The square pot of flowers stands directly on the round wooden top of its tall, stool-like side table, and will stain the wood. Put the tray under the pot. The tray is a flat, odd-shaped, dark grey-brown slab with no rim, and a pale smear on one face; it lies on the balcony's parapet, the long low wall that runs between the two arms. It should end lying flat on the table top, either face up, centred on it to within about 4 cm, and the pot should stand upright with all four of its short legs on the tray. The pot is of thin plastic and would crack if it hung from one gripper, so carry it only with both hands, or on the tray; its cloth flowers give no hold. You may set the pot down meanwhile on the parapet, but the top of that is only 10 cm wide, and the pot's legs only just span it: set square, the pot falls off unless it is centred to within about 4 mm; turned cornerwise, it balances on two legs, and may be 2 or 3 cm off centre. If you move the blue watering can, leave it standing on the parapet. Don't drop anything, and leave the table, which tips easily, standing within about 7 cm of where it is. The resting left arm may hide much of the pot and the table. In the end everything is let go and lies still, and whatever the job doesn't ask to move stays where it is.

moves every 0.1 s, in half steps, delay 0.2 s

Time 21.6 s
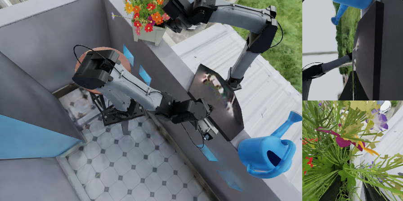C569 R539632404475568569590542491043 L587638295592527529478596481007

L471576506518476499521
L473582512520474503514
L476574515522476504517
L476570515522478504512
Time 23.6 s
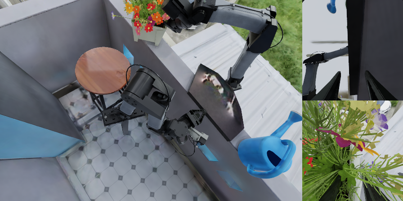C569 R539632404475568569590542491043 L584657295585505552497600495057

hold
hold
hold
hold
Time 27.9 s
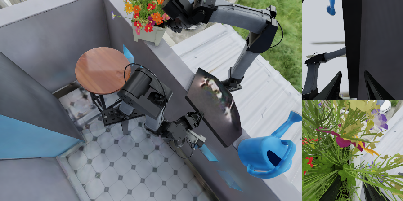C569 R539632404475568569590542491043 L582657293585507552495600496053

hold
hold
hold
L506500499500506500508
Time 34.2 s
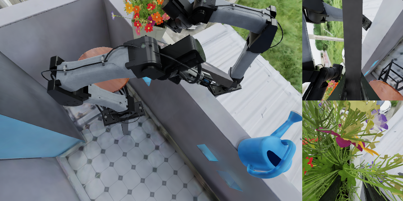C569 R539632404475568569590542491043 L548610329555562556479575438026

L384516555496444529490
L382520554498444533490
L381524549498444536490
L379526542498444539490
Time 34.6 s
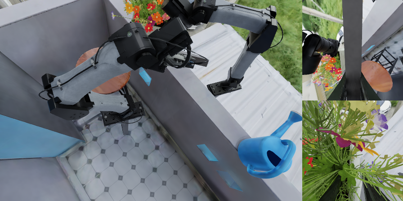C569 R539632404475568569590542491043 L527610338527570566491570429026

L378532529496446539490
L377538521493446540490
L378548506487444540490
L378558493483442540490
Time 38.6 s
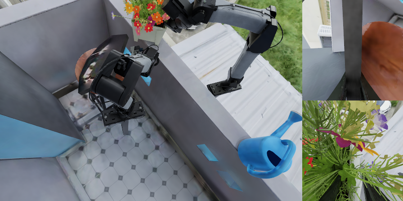C569 R539632404475568569590542491043 L482667362422543545545589492026

L500500500
L499502502
L499502502500500503514
L500502500499500502507
L501508498498500496509
L506518499497502488500
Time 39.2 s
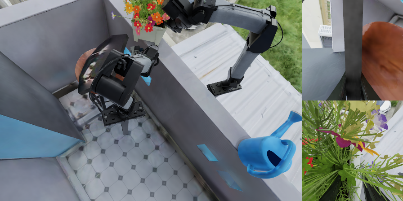C569 R539632404475568569590542491043 L482667362421543545544589493027

L508528499495502484505
L512536497493502480500
L514542498492502477505
L514546498491502476500
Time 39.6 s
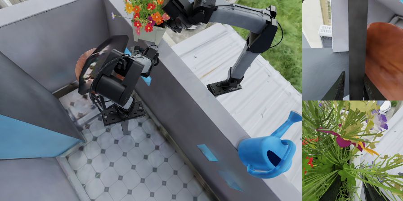C569 R539632404475568569590542491043 L482668363422543546545589494038

L512548497489502474506
L511550496489502474500
L509550494488502476506
L509550494486502475500
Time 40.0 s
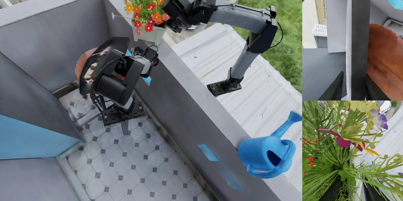C569 R539632404475568569590542491043 L483672363426549546552585494045

L506550495486502475507
L508550496486504475506
L512540494487504480500
L516530492488504486500
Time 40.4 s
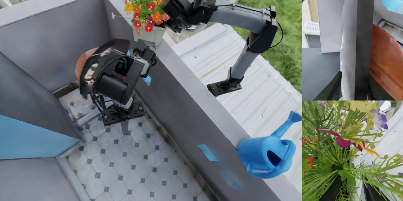C569 R539632404475568569590542491043 L483676363429555545559581494052

L523522492491504488500
L530518493493504490500
L538514496497502488500
L540510500500500487500
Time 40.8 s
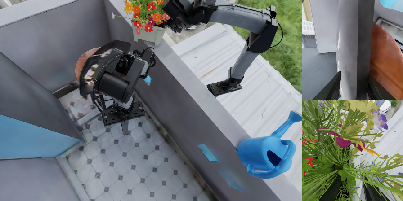C569 R539632404475568569590542491043 L483679362431559543561579490055

L542502507504498485500
L545498514506496485500
L536498515508496486500
L526500515508496486500
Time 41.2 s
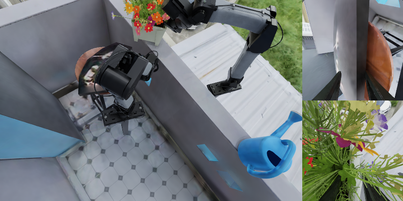C569 R539632404475568569590542491043 L487681359432560541560578484055

L520502510505498486500
L517502508501498488500
L517502508498500489500
L517504508498500489500
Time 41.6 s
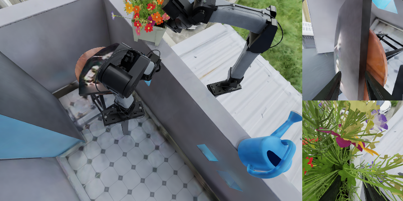C569 R539632404475568569590542491043 L489681360432560543561578488055

L517504508498500489500
L512506504497500490500
L507506500498500493500
L504504498
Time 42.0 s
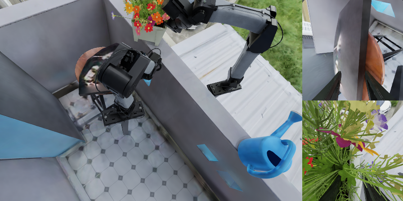C569 R539632404475568569590542491043 L490681361434561543564576489055

hold
hold
hold
hold
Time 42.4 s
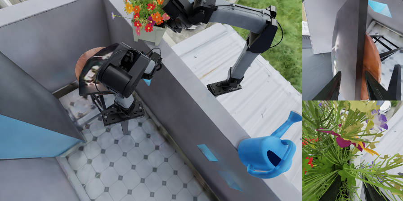C569 R539632404475568569590542491043 L491681360435563542566575488055

L508484496
L516470489
L526434492510502493500
L530402497522502484500
L522364507535500466500
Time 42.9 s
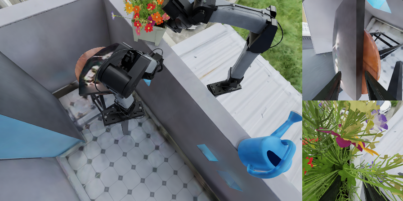C569 R539632404475568569590542491043 L492680359434564540563576484055

L510346510539500454500
L495336514534500448495
L482336514522500447495
L483352530507504450494
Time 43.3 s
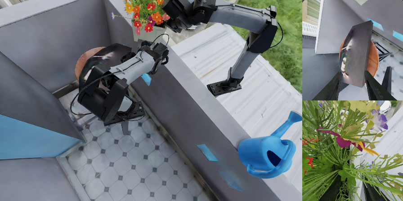C569 R539632404475568569590542491043 L495655358446566552576565496054

L492364544498510449500
L504386565493518450500
L512402581491522448500
L517424598491526446500
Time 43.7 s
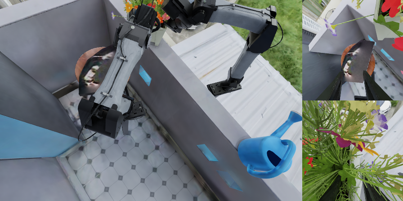C569 R539632404475568569590542491043 L489626363462573556591540509048

L519434609493528442500
L526444612497530440500
L533452617501532438500
L549478619498532436500
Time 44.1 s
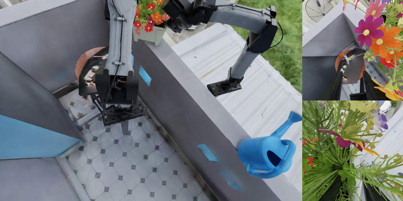C569 R539632404475568569590542491043 L486612380485583553599515505048

L557498618498530433500
L562522594498526443500
L560536570498520453500
L548534539500514470500
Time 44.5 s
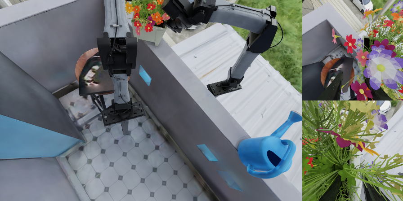C569 R539632404475568569590542491043 L490610400517585550599484495048

L540534520502508481500
L531544506497506488500
L526538495496504492500
L520512490502504494500
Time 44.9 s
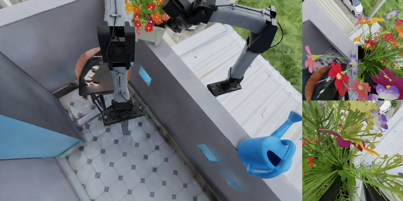C569 R539632404475568569590542491043 L495617408530582549595471490048

L512496487504504495500
L511486486504504495500
L510486487505504496500
L510488487505504496500
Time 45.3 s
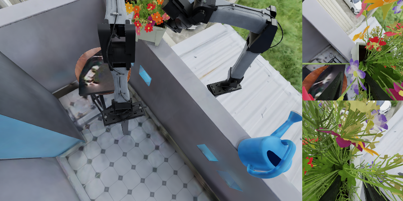C569 R539632404475568569590542491043 L497621409532583547595469490048

L510488487505504496500
L507490490
L505496496
L503504500
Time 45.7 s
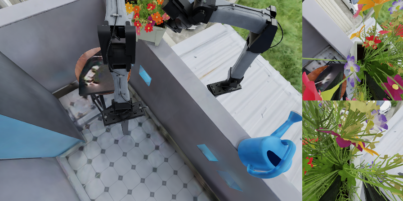C569 R539632404475568569590542491043 L498620408533582547594468489048

L500506500
hold
hold
hold
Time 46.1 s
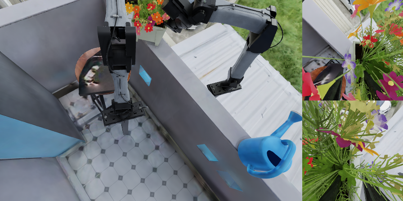C569 R539632404475568569590542491043 L498620407534581548594467488048

R501498496500502500500 L506516502
R500496493502504501500 L514532505
R499494494 L520546503
R496492492 L522548501
R496492492502504501500 L516540499
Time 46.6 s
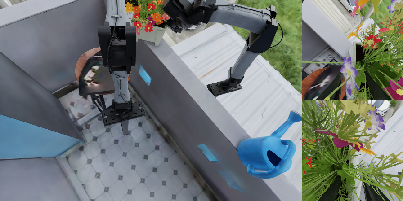C569 R540632404476568569590542490043 L500623408535580549594468487048

R496496492 L510534500
R495500494501502498495 L503518500499496502495
R495506496501502498495 L500508497498496503495
R495508496501500498494 L497500498499496502492
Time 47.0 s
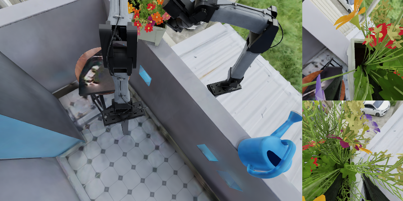C569 R540630403476567570589543489042 L503630409536580548593467485047

R494510498 L496498499499496502492
R495510496 L496498499499496502495
R495510496 L496498499
R494510498 L496498499
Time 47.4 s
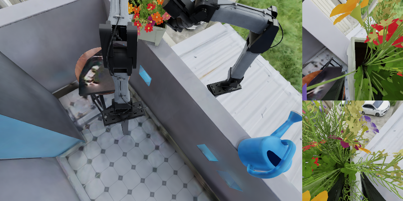C569 R540629403476567570589544489036 L503631409536580547593466486037

R497510500 L498496499
R497506500
R500502500500500500495 L500496500500498503495
R500502500500500500495 L500496500502500501495
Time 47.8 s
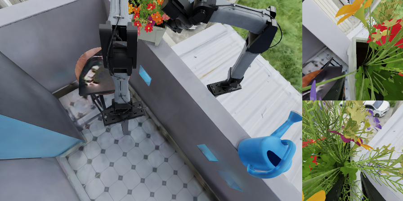C569 R539630402476567570590543489036 L503631409535581547593467487036

R500504500498500499492 L500496500502500501492
R500504500500500497492 L500498500500500500492
R500502500500500497492 L499498502500500500492
R502500501500500500492 L499500502500500500492
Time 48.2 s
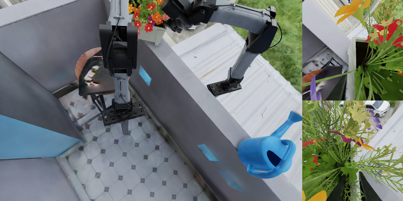C569 R539630403476567570590543489027 L503631409534581548594468488027

R503496500500500500492 L500498503500500500492
R503496500500500500492 L500498503500500500492
R503496500500500500493 L500498503500500500493
R503496500500500500494 L499498504503500500494
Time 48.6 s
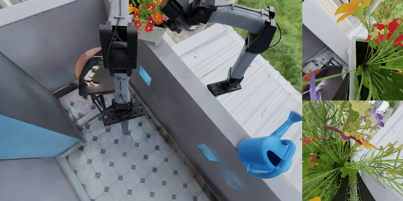C569 R539631403477567570590542489016 L503631408534581547594468488016

R503496500500500500495 L499498504502500501495
R501496498500500500495 L498500503500500500495
R501496498499500502495 L498500503500500500495
R500496500500502503495 L498500503500500500495
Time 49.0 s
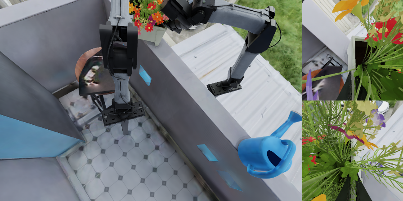C569 R539631403477567570590542489010 L504631408535581547594468487008

R500496500499502504506 L496502502501498498506
L496502502
hold
hold
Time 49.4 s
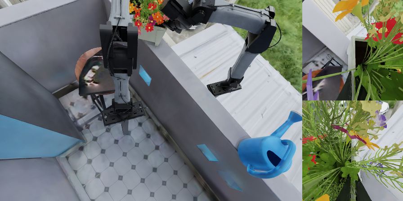C569 R539631403477568570591541490009 L504631408534581547594468487008

hold
hold
hold
L496504499
L497504498
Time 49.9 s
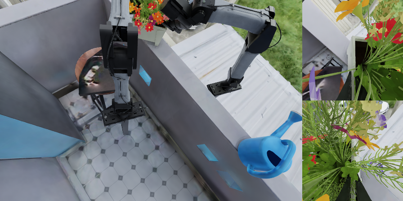C569 R539631403477568570590542489009 L504630409535581548594468487008

L497504498
L497504498
L497504498
L497504498
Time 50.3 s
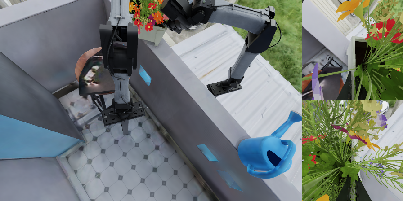C569 R539631403477568570590542489009 L504630409535580548593467486008

R497478498 L494484495
R495458496 L490464493
R467448480502492501500 L462452467499490502500
R441446476508484503500 L435448454505482504500
R421456466509474504500 L415456429506472505500
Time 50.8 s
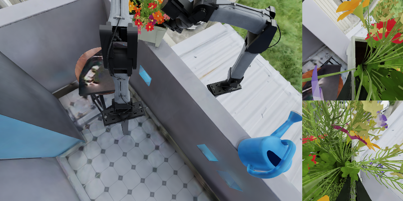C569 R539630401477570567591540489009 L504629406536581545593465488008

R417464458509466502500 L411468411505464504500
R414476458507458500500 L413482403503456502500
R413484463504454501500 L414488401502452504500
R414492465506450499500 L419498402500448503500
